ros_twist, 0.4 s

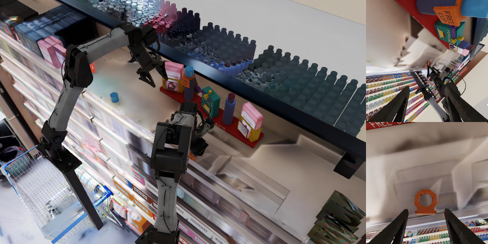R 376 -122 59, 31 -6 -95, -16 -99 0, 70. L 458 141 216, 6 -66 -75, 50 -63 59, 66. Camera -190 -532 1023, 50 42 -75, 64 -77 0

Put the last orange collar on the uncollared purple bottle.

right_twist: {linear: {x: 0.007, y: 0.001, z: -0.034}, angular: {x: 0.02, y: 0.01, z: -0.01}}
right_gripper: {position: 0.070}
left_twist: {linear: {x: 0.000, y: 0.000, z: 0.000}, angular: {x: 0.00, y: 0.00, z: 0.00}}
left_gripper: {position: 0.066}
